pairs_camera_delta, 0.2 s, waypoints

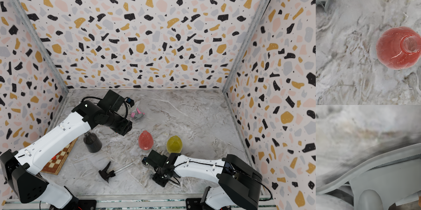R 9 357 825, -20 54 81, 51 -65 56, 37. L -151 92 764, 27 28 92, 80 46 -37, 60. Camera 874, 1 -65 -76

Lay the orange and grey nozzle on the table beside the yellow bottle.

R: position x=+2 y=+5 z=+3 rotation rx=-0.5 ry=+0.8 rz=-0.7 grip=-20 | L: position x=-80 y=+16 z=-20 rotation rx=-2.9 ry=-7.2 rz=-6.2 grip=+1
